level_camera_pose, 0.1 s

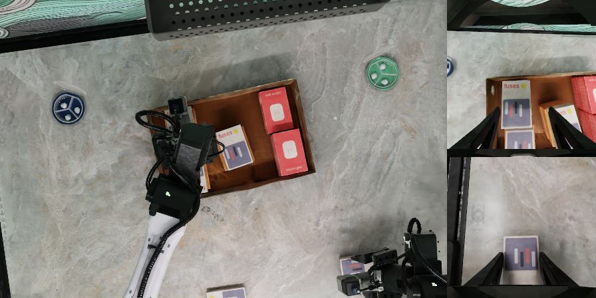R 298 1237 -217, -52 85 -2, -14 -6 99, 56. L -77 1150 89, -4 82 57, 99 -5 15, 77. Camera 1273, 0 100 4, 100 0 0
R574809196448585498486494599056 L481787272496582557599495515077

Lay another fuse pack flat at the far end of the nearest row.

R574810190445583493486499599044 L478789274492582557598497518078
